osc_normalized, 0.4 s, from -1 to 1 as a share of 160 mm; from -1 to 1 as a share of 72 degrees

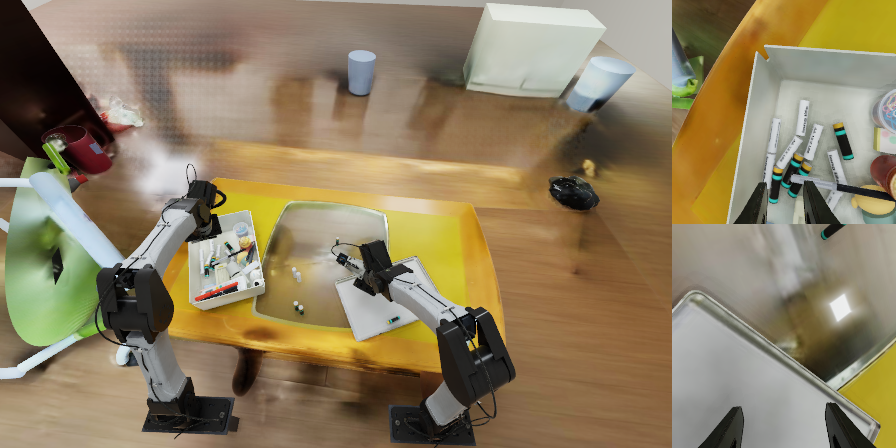R 383 -147 80, 53 13 -84, 79 -44 43, 54. L 463 378 145, 33 38 -87, 49 -85 -18, 25. Camera -54 -48 887, 62 0 -79, 3 -100 2

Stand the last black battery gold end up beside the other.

[-0.435, -0.269, -0.020, -0.278, 0.209, 0.263, 0.51, 0.000, 0.000, 0.000, 0.000, 0.000, 0.000, 0.48]
